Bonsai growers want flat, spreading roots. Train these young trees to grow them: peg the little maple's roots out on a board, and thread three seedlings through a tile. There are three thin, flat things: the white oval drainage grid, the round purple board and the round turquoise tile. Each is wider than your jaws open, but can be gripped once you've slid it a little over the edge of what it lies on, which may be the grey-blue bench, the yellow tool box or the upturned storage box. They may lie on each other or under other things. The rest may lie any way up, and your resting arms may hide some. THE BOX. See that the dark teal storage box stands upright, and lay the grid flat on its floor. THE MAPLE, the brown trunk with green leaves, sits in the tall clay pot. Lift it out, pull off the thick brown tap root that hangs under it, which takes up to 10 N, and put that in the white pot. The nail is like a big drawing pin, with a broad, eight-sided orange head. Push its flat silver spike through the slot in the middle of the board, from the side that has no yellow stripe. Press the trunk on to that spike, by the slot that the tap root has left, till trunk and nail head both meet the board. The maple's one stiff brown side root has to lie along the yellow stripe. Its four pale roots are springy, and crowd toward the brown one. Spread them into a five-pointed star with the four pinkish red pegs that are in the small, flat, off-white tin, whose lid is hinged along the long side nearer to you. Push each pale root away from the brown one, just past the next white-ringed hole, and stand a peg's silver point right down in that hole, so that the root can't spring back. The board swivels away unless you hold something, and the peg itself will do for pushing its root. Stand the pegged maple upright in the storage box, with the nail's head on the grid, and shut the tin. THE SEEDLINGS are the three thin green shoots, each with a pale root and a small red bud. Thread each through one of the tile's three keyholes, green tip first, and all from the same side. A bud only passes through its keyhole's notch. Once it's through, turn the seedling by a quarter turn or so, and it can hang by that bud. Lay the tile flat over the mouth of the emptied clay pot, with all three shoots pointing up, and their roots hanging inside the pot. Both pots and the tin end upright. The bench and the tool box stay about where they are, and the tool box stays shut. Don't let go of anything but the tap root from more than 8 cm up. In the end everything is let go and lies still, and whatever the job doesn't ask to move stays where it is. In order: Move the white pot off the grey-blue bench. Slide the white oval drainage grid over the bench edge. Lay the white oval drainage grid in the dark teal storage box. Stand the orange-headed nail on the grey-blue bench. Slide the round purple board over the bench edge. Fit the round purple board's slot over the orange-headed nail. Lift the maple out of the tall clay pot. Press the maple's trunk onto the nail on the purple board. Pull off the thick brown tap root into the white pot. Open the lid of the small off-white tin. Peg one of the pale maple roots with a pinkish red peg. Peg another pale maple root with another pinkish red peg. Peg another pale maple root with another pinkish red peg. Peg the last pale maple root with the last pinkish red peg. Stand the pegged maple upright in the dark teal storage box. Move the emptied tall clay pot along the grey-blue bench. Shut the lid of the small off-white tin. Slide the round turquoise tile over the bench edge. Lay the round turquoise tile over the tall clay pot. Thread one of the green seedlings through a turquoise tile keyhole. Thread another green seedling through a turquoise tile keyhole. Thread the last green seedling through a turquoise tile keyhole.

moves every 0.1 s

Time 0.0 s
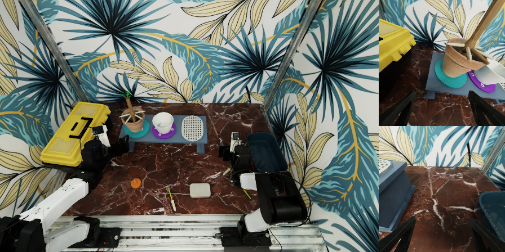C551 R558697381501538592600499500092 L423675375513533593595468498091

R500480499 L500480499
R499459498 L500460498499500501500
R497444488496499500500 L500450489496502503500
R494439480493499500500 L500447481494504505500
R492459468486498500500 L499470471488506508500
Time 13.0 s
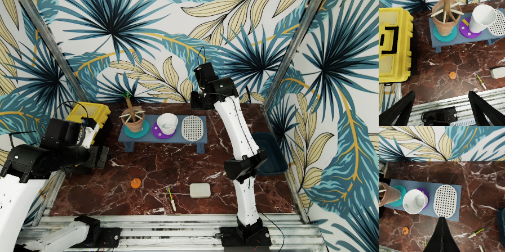C551 R515642395482582554598515510000 L421646338511583555598499482091

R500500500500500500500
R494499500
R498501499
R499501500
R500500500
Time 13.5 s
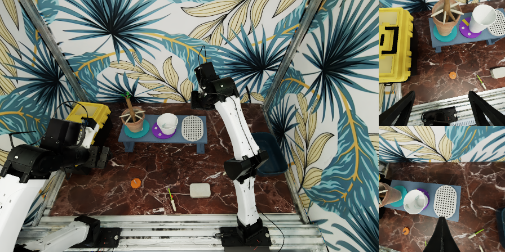C551 R514640395481581556598516510000 L421646338511583555598499482091

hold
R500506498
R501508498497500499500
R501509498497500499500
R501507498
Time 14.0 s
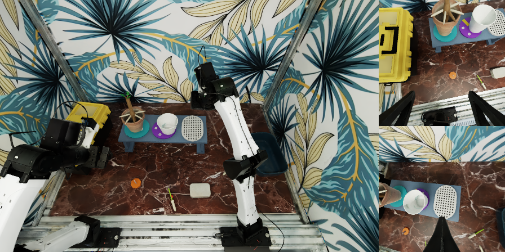C551 R514642395482582554598515510000 L421646338511583555598499482091

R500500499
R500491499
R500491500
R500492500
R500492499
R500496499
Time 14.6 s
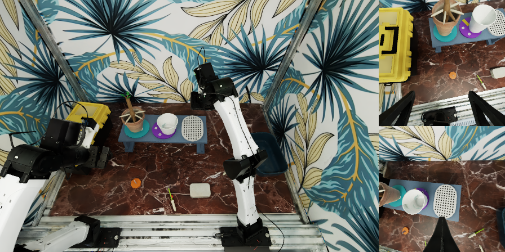C551 R514642395482582554598515510000 L421646338511583555598499482091

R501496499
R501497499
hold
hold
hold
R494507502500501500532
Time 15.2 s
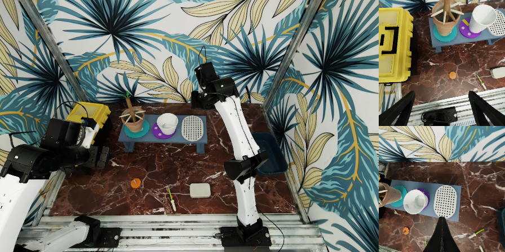C551 R514641395481581555598516510006 L421646338511583555598499482091

R489512503501502501532
R480520506502503501521
R473522511504505502500
R474512512506504502500
R473515514506505503500
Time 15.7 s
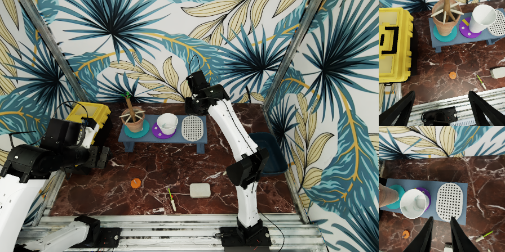C551 R508651395482582554598517507032 L421646338511583555598499482091

R475517515506506502500
R475522514505506502500
R477516511505505501500
R480515511504505501500
R483514511504505500500
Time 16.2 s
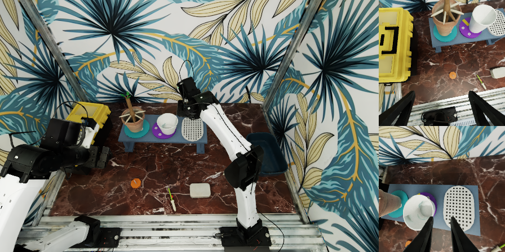C551 R500656398482579559598520503032 L421646338511583555598499482091

R485519510502504500500
R486523508500503499500
R487523507500503498500
R488522507500503498500
R488524506499503497500
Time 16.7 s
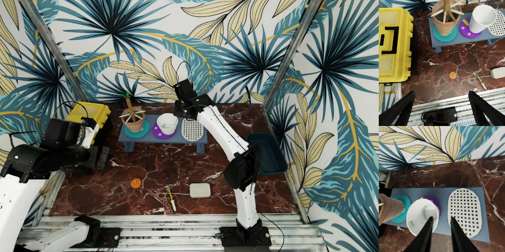C551 R497657399482576562597522501032 L421646338511583555598499482091

R488526506498502497500
R489527506498502497500
R490526505498502496500
R492523504498502496500
R493521504498501496500
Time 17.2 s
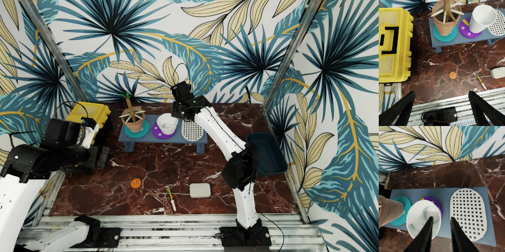C551 R495660400482576563597523500032 L421646338511583555598499482091

R495520504498501496500
R495519503498501496500
R495520503497501496500
R496518502497501497500
R497510501
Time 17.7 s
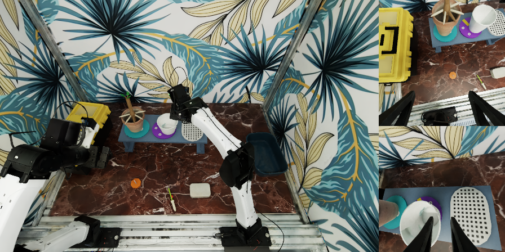C551 R493665401485578561598520499032 L421646338511583555598499482091

hold
R501494499
R501494499
R501495499
R501495499
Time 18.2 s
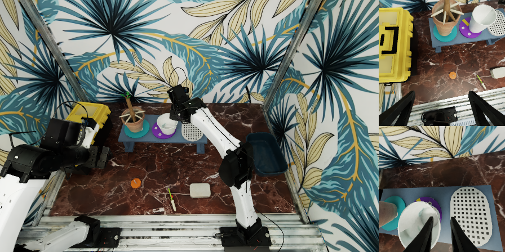C551 R493666401486578561598519498032 L421646338511583555598499482091

R500496499
R501497499
R501498499
hold
hold
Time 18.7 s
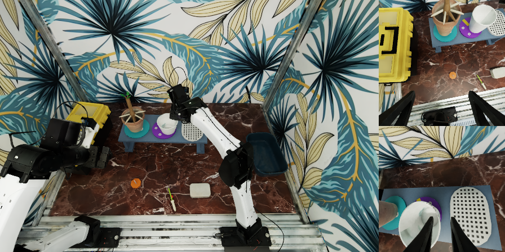C551 R493665401486578561598519498032 L421646338511583555598499482091

hold
R497507499
R494516499
R493520499
R493519499
R494511502503499502500
R495509503504500502500
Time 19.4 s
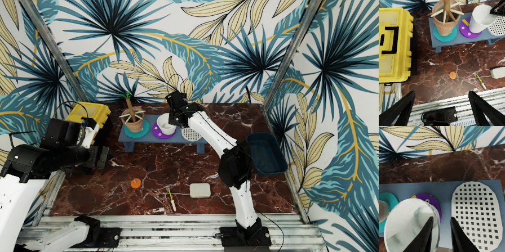C551 R492674400487580558598517498032 L421646338511583555598499482091

R495508503504500502500
R495505503504500502500
R496500503504500502500
R498496502504500502500
R499495502503501502469
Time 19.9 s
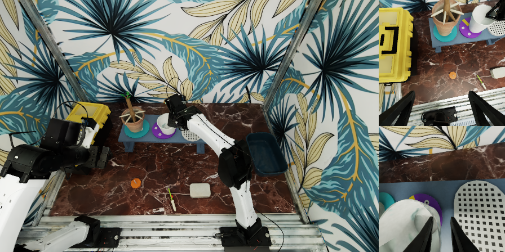C551 R490678401486579559598518499023 L421646338511583555598499482091

R500496501503501501469
R501495500503501501488
R502498500502500500491
R502498500502500500491
R501498500501500500491
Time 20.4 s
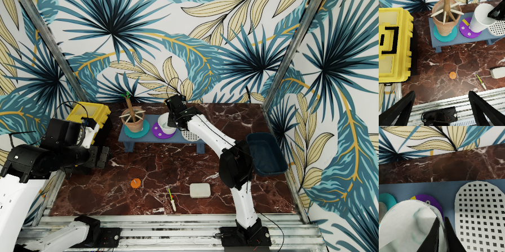C551 R490677401485578561598520499010 L421646338511583555598499482091

R501491500
R501484500
R501477500
R500471501
R499479501
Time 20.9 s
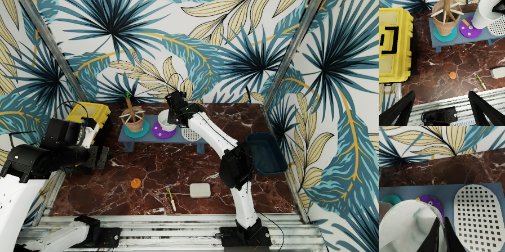C551 R490670401485577563598520499010 L421646338511583555598499482091

R499493500
R500504498
R499506499
R498505500
R498504501
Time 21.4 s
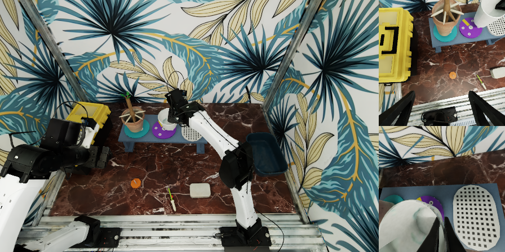C551 R491669400485577562598520499010 L421646338511583555598499482091

R497503501
R497503502
R497505502
R498507501
R499507500
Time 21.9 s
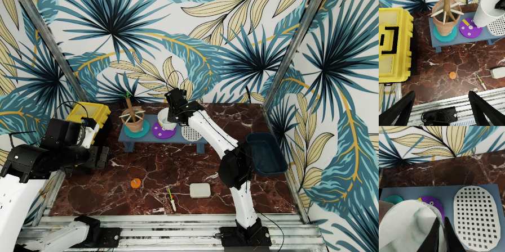C551 R491669401486577562598519499010 L421646338511583555598499482091

R499503499
hold
hold
hold
R508500500
R516500501
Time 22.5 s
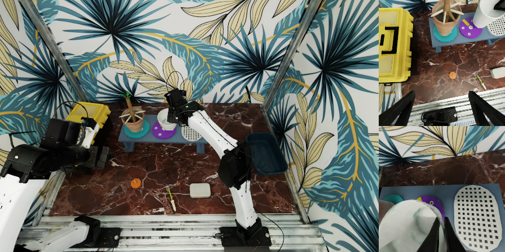C551 R490670401485578561598519500010 L421646338511583555598499482091

R530500501
R542494502502501500491
R550482505504501501491
R549472507507501503491
R532472505508499504491
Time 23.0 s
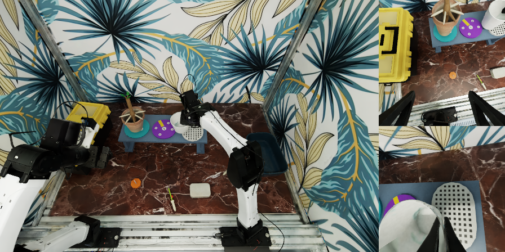C551 R507674401489581557599516497010 L421646338511583555598499482091

R530478503506498503491
R533483502505498502491
R526486501504498502491
R533485502504499502491
R536483503505499502491
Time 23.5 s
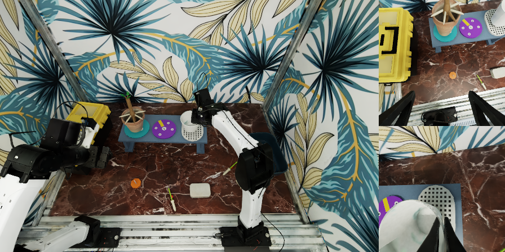C551 R518674402488581557599516498010 L421646338511583555598499482091

R529483501505499502491
R533483501505499501491
R535483501506498501491
R527485500505498501491
R533484501505499501491
